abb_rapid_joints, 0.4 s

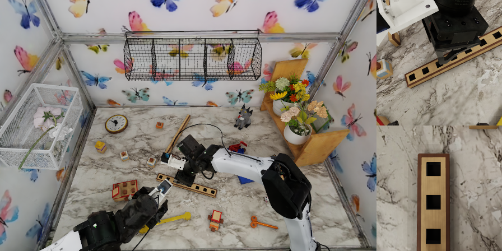R joints 46 120 88 -30 -11 -20, 307 96 57, 15 47 -87, 95 -31 0, 53. L joints -61 35 33 -41 -27 -2, 174 157 172, 73 -34 -60, -59 -75 -30, 54. Camera -120 62 867, 65 0 -76, -1 -100 0
T_ROB_R: MoveAbsJ [45.6,119.8,88.4,-30.4,-10.9,-20.1], vmax, fine, tool0;
T_ROB_R: g_MoveTo 53.1;
T_ROB_L: MoveAbsJ [-61.4,34.6,32.9,-41.1,-27.0,-1.6], vmax, fine, tool0;
T_ROB_L: g_MoveTo 53.8;

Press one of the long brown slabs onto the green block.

T_ROB_R: MoveAbsJ [46.4,125.3,90.2,-26.9,-10.5,-19.2], vmax, fine, tool0;
T_ROB_R: g_MoveTo 53.8;
T_ROB_L: g_MoveTo 53.9;
